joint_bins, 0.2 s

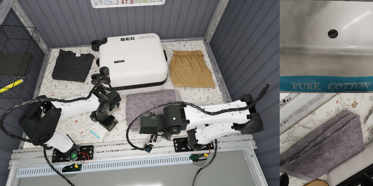R joints 88 67 59 -73 20 -63, 65 -102 151, 35 14 -92, 46 83 30, 93. L joints -48 90 47 -54 0 -8, 141 149 15, -8 9 -99, -64 -77 -2, 92. Camera -182 -21 878, 50 -3 -86, -8 -100 -1

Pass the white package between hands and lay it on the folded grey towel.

128 128 128 128 128 128 255 128 141 138 122 128 129 255
